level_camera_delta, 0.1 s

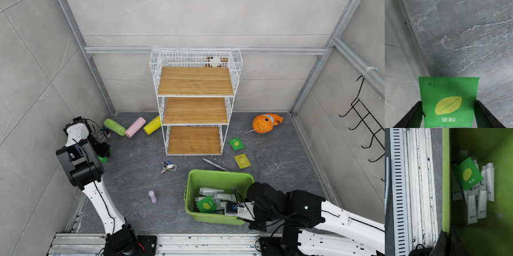R 165 723 198, -50 86 11, 9 -8 99, 3. L -464 836 528, 5 99 10, 97 -2 -25, 62. Camera 883, 0 76 65, 100 0 0

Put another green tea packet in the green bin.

R500500500500500500497 L499494501502500501459
